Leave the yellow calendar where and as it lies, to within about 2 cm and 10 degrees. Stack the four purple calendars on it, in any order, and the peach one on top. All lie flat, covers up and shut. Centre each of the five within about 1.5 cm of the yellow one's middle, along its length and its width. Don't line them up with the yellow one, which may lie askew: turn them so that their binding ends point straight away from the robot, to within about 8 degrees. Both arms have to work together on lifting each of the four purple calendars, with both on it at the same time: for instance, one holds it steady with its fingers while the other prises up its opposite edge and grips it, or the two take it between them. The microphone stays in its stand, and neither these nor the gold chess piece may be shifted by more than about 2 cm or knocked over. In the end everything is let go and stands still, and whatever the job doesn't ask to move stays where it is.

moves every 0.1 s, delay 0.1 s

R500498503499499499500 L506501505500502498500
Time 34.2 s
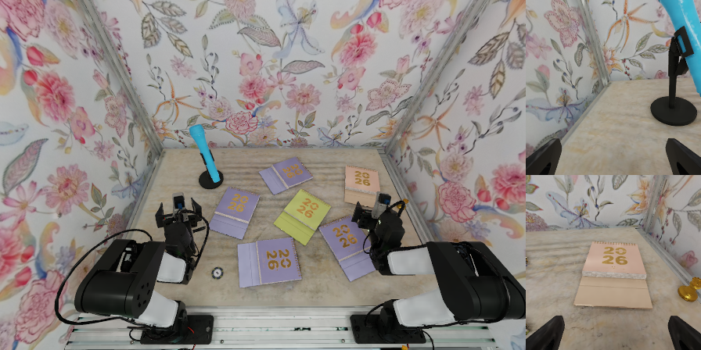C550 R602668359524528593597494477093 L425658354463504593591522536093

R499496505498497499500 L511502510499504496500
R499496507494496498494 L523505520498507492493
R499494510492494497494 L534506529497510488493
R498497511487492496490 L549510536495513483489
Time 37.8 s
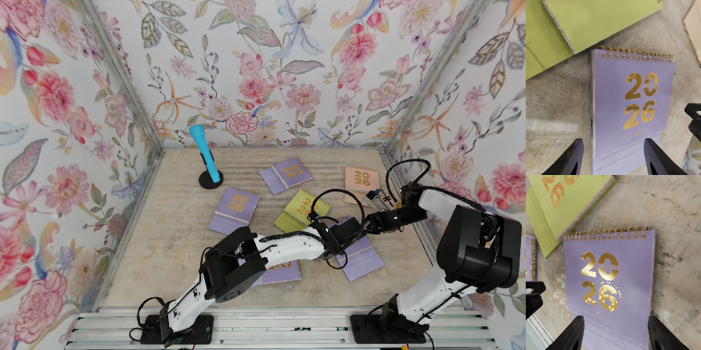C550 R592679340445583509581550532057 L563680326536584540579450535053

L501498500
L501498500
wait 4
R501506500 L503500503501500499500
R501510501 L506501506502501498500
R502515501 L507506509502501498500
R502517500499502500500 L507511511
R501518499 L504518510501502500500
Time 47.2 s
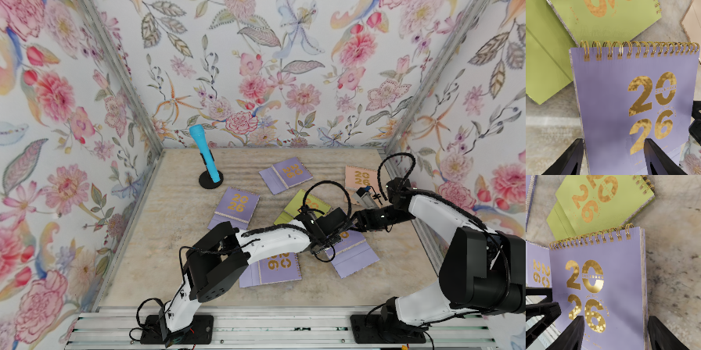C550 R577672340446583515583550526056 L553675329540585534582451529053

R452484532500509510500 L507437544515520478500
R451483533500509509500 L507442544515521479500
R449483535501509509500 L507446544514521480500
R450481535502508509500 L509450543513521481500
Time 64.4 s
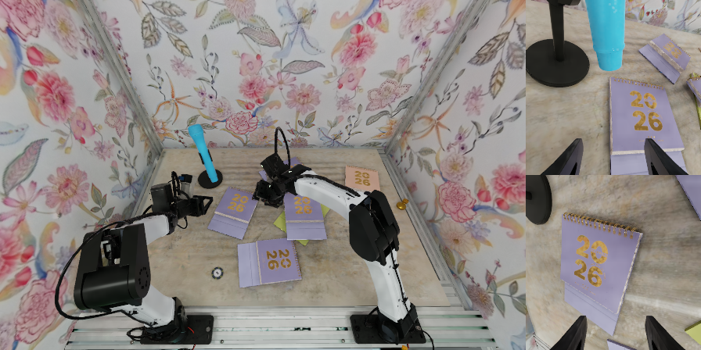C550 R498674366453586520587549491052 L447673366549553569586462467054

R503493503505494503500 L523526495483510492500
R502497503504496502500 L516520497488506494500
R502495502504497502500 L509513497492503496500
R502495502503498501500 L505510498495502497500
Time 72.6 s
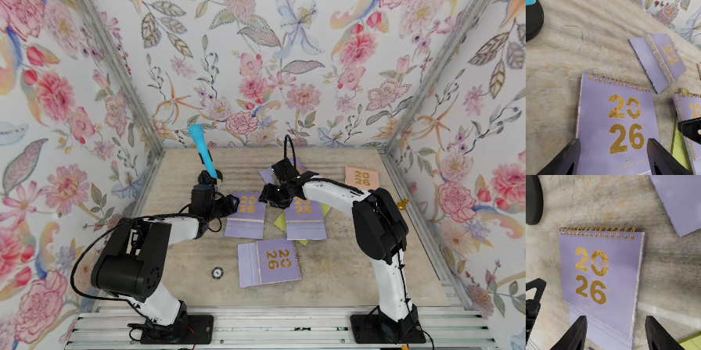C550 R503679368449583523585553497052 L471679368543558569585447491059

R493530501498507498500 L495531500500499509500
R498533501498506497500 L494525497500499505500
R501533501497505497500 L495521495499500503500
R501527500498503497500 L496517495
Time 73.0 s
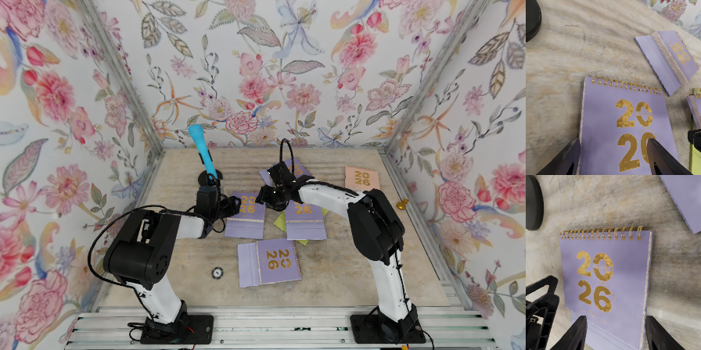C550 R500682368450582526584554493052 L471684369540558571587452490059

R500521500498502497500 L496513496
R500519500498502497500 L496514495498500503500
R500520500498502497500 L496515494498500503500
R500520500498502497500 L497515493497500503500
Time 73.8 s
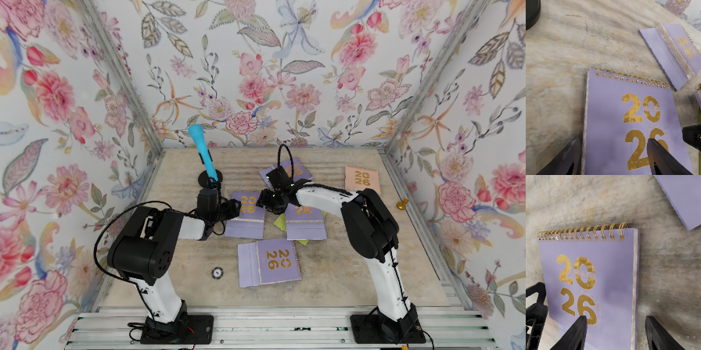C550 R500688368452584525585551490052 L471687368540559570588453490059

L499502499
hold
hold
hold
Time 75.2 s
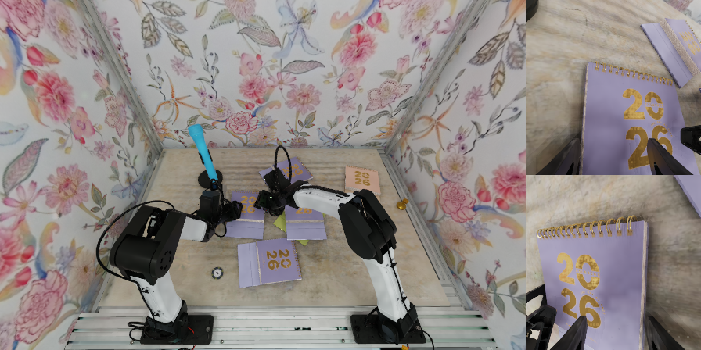C550 R498689367453584526585551490052 L472689368538560570589455490059

R483478502504493511500 L541499492496510491500
R487474504504493512500 L545498494496511490500
R488474503504493512500 L546498493496511490500
R486475500504492512500 L544498491495512490500
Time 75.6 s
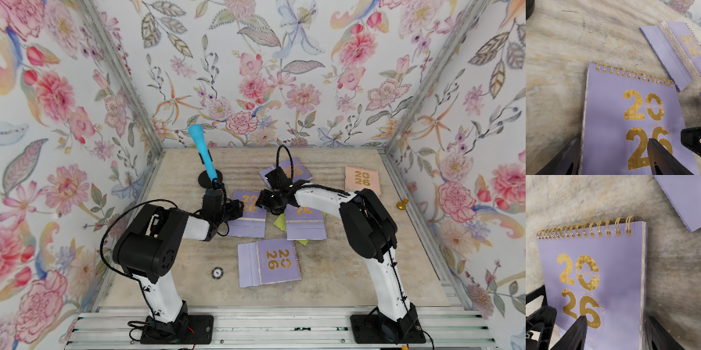C550 R500689369453584527585551489052 L474689369537560571589455491060

R482475497504492511500 L540498489495512491500
R479475496504491511500 L537498488495512491500
R477475495504491511500 L536498487495512491500
R477475495504491511500 L535498487495512491500
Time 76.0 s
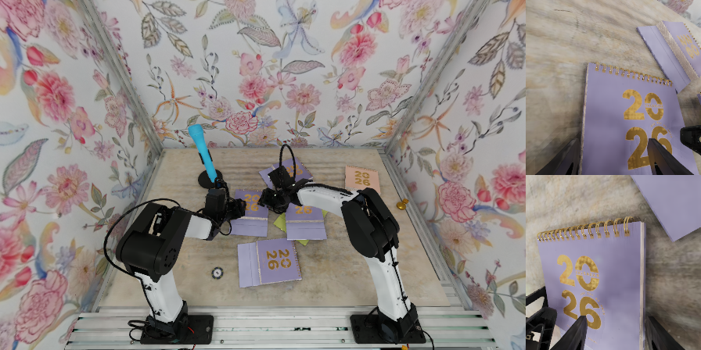C550 R502689370453584527585552489052 L476689370537560571589455492060

R477475495504491511500 L535498487495512491500
R477475495504492511500 L535498487495512491500
R477475495504492511500 L535498487495512491500
R477475495504492511500 L535498487495512491500
R477473496505492512500 L535495489497512491500
R477470498505492512500 L535491491499511491500
R479470499505493511500 L533487495500510491500
R481469500505493510500 L531483498502510491500
R483467500505493510500 L532477500504509491500
R485465500505494510500 L532471501505509491500
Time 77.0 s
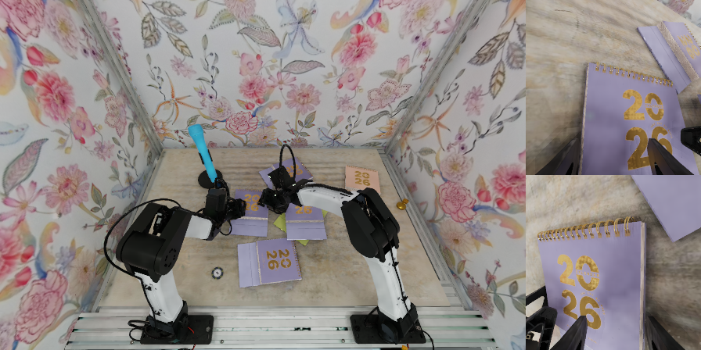C550 R502689370452584527585552489052 L476689370537560571589455492060

R489461498505494510500 L535464500505509490500
R491456496505494510500 L538457499506509490500
R492447494505493511500 L543446497506510490500
R490438494506492512500 L546437497508511489500
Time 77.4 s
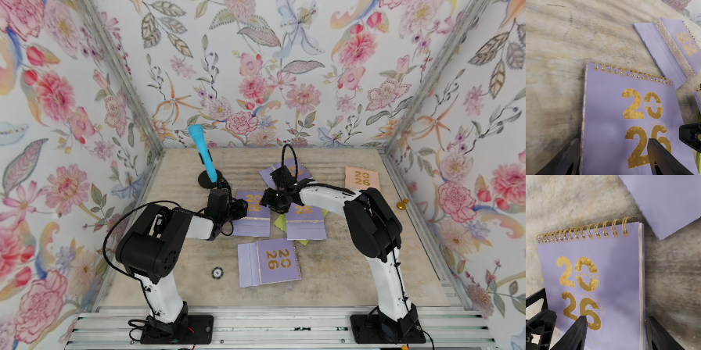C550 R505688369454585526585551488052 L478688369538561570589454492060

R488435494507491513500 L548435497508511488500
R484435492507490514500 L549438495507512488500
R481444491506489514500 L546447494506511488500
R478451490506489514500 L542454493505511489500
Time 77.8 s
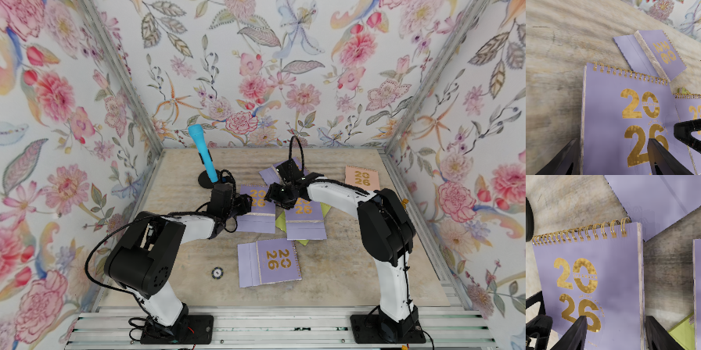C550 R509679369454584528585551488052 L483678369539558571588454490060

R474456491506489514500 L539460494505511489500
R472459492506489515500 L537462496505512489500
R471459493506489515500 L536462497506512488500
R471459494506490516500 L535462498507512488500
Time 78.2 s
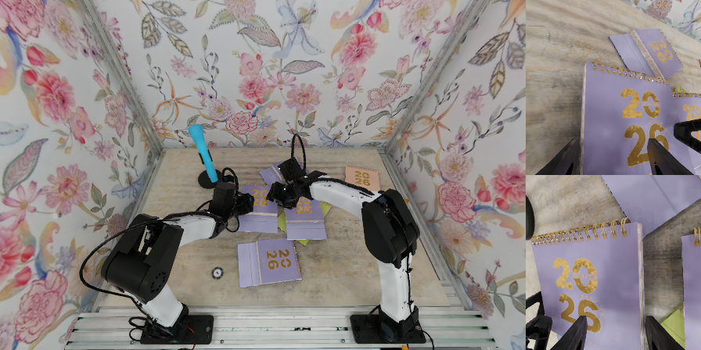C550 R511678369455585527586550488052 L484677368538560570588454491060

R471459494506490516500 L535462498507512488500
R471459494506490516500 L535462498507512488500
R471459494506490516500 L535462498507512488500
R471458495506490515500 L535462498507512488500
R471461495506490515500 L534464497507511488500
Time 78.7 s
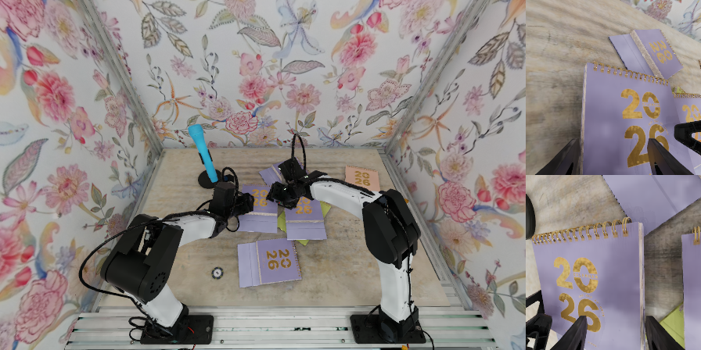C550 R511677368454585528586550488052 L484676368538559571588454491060

R471465495505490515500 L534468496506512489500
R470467494505490515500 L534469496506512489500
R470467494505490515500 L534470496506512489500
R480469493503490513500 L533470498505508491500
R489471492502490511500 L532470499504505492500
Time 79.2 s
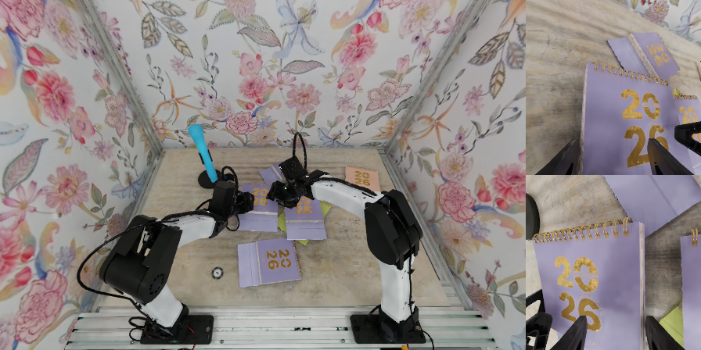C550 R511676369454584528586550489052 L485675368539559571588453491060

R501470491500490509500 L535468501504502493500
R510471489499491508500 L535468502503500494500
R514470488499490508500 L540472502502499495500
R517471487499490509500 L543477501501499496500
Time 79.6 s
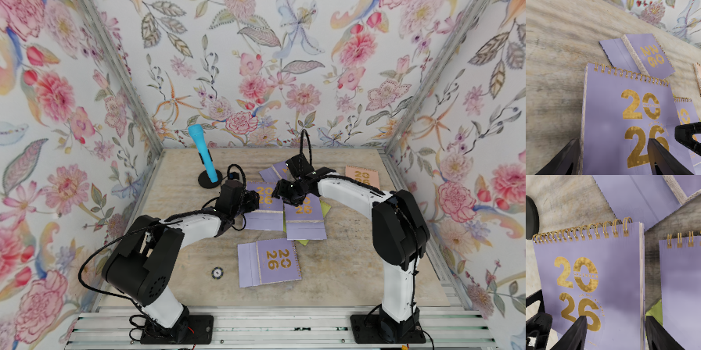C550 R517673369454585527586550489052 L491672368537559572588454492060

R520476487499489509500 L548481501501499495500
R522481486499489509500 L551487500501499495500
R524485485499489509500 L553492499500499495500
R524486484499488509500 L553493498500498495500
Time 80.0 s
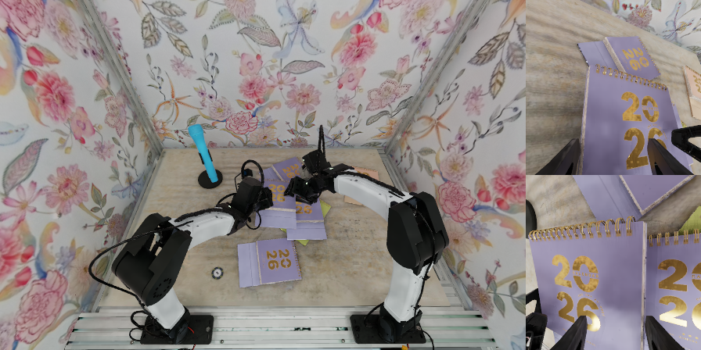C550 R529670368453585525586551490052 L503668368535558574589454494060

R523485485500488509500 L552491498501498494500
R522484485500489510500 L552490499501498494500
R519485485500489510500 L550490499501499493500
R517486485499490510500 L549490499501499493500
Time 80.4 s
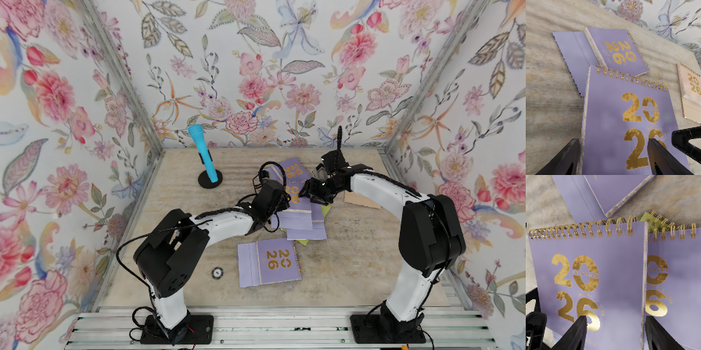C550 R543670367453585523586550491052 L517668367533558574589455496060

R510487485500489511500 L547491498502501492500
R505488485500489512500 L548491497502502491500
R497496487499490513500 L547491497503504489500
R491503489499490514500 L547489498504505488500
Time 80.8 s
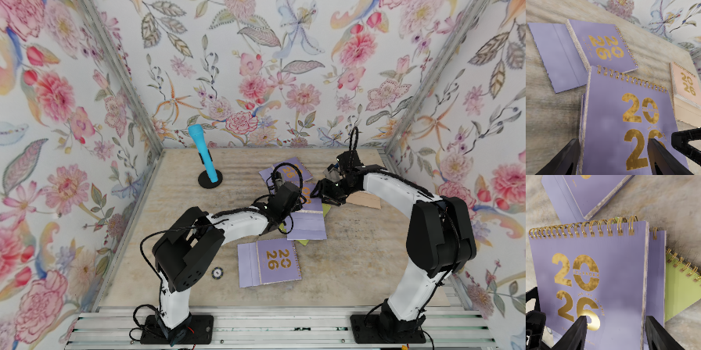C550 R553671367452585523586550493052 L527669367532558575589454497060

R484505488498491514500 L537496496503505489500
R479505489497491514500 L529501495502505490500
R476500490498491514500 L526496496502505490500
R475497491498492514500 L525492496502505490500
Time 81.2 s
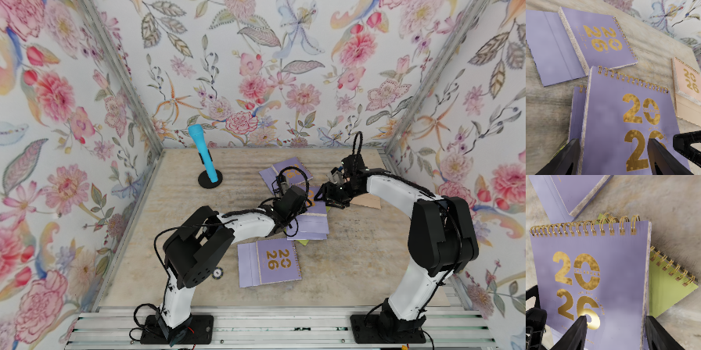C550 R556675366452585522586550493052 L530672366531559575589455498060

R475495491498492514500 L525490496503506490500
R475494491497492513500 L525489495503506490500
R476494491497492513500 L526490495503506490500
R476494491497492513500 L526490495503506490500
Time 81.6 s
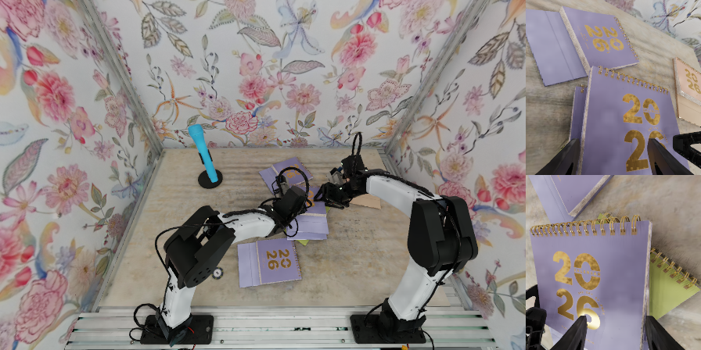C550 R556675366452585522586551494052 L530673366531559575589455499060

R476494491497492513500 L526490495503506490500
R476494491497493513500 L526490495502506490500
R477493491497492513500 L523492495502505490500
R478493491497492513500 L521493495502504491500
R478496491497492513500 L520495495502503491500
R480499491497492512500 L520497495502503491500
R479502491496494513500 L524500494502506491500
R478504492496495514500 L529502492501510490500
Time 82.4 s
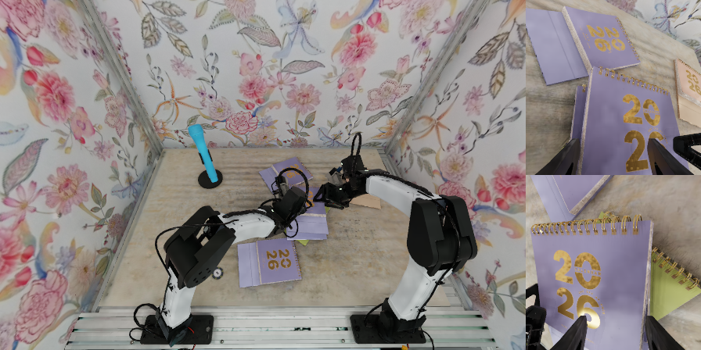C550 R556676366451585521586551495052 L529673366530558575589454500060

R477507491496496514500 L530505492501511490500
R476508490496495514500 L530507492501512490500
R476508488495495514500 L529508491500512490500
R477507488494495514500 L527509490499511491500
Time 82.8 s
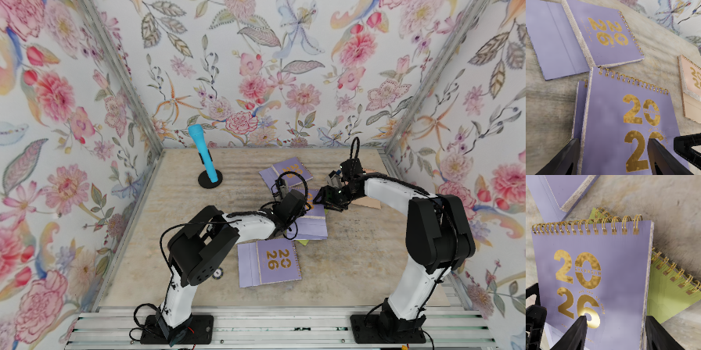C550 R556680365451585521586551495052 L530678366531559575589455499060

R477502489495495514500 L527503491499510491500
R477499489495495513500 L527497492500510491500
R477499489495495513500 L528494493501510490500
R477499489495495513500 L528493493501510490500
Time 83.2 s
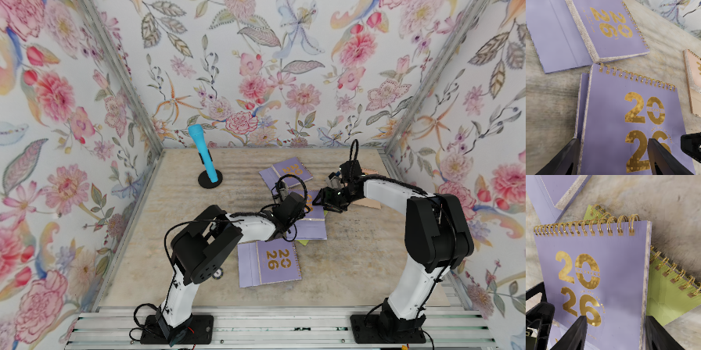C550 R556681365451584521586551494052 L529681365531560574589455499060

R477499489495495513500 L527494493501510490500
R477499489495495513500 L528493493501510490500
R477499489495495513500 L528493493501510490500
R477499489495495513500 L528493493500510490500
R487496493498498509500 L515497497500507494500
R496493497500500506500 L502500500500504498500
R504494498501502503500 L493499502500503499500
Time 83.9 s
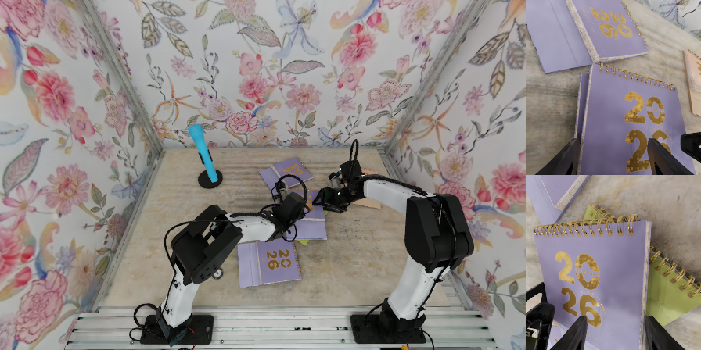C550 R556681365451584521585552494052 L529681365531560574589455499060

R512495497501504501500 L484497504500502501500
R515494494500504501500 L480494503
R516493490498502501500 L478490503
R513482495498502501500 L481484504500501503500
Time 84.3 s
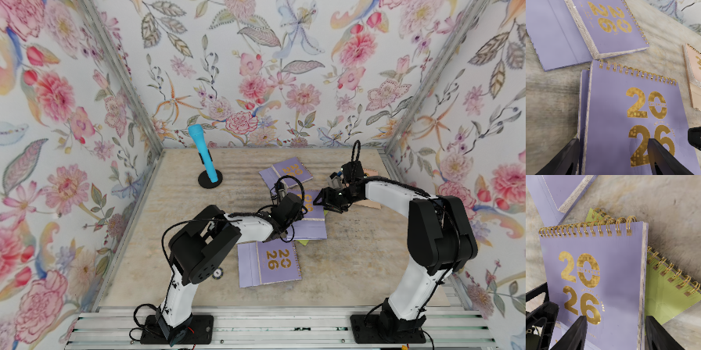C550 R557680365450583524585552494052 L528681364534561572589455496060

R508472498499501501500 L486479506499503505500
R499469495498501499500 L483481501496511511500
R492469492498502498500 L479483497494517517500
R479479477493503495500 L471486490491525523500
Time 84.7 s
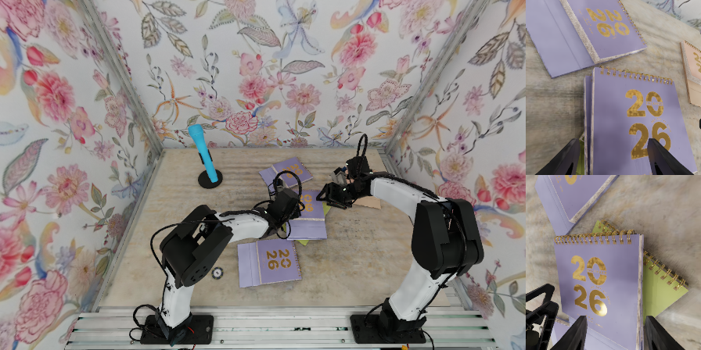C550 R558673367450583527585553494052 L526677364536563569591459490060

R467490464489505493500 L467490484488531526500
R456497454488508491500 L463496475485538528500
R452501449489512490500 L459502467482543528500
R453504440491516490500 L458513457477548526494
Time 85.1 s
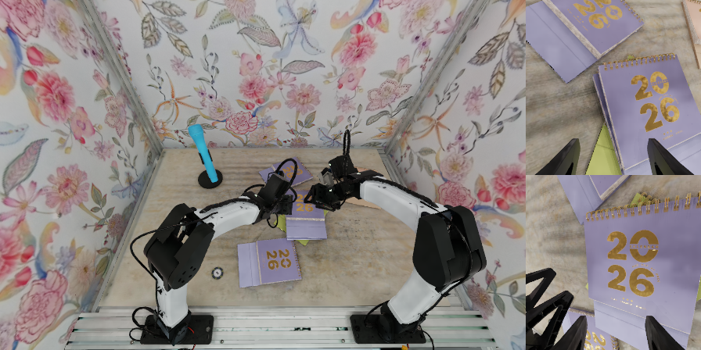C550 R542668358454586523587549494052 L518673362538577552591477467060

R455506436493520489500 L458521450473550523494
R462506433497522491500 L465519445472551516500
R466505434500525493500 L470519441471551511500
R476510435503526497500 L478520439470548505500
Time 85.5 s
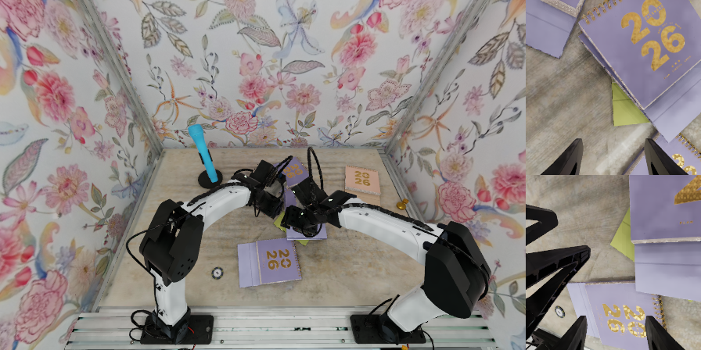C550 R521669333462590521590541487052 L509673354539590519572484432054

R481514439505527500500 L484517439471544499500
R490519446506526503500 L491515445473538493500
R494521453507526506500 L495514449474533489500
R499521465507524507500 L498511459478526487500
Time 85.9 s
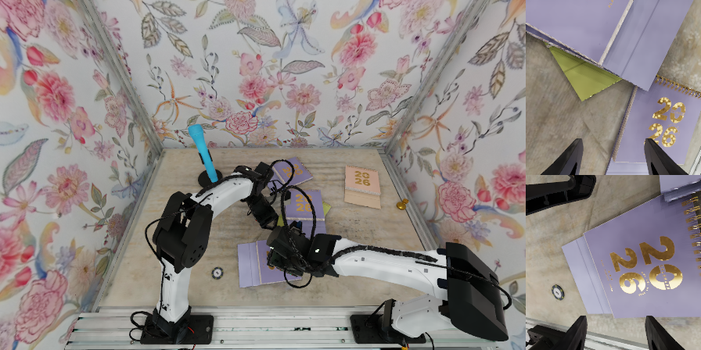C550 R511674307465590527588542477052 L507678341540590483538467413054

R501520473507521509500 L499509465480520487500
R502513489506518507500 L498503474485513490500
R504509499505514505500 L497499481489508492500
R504502508504511503500 L495497487492504496500
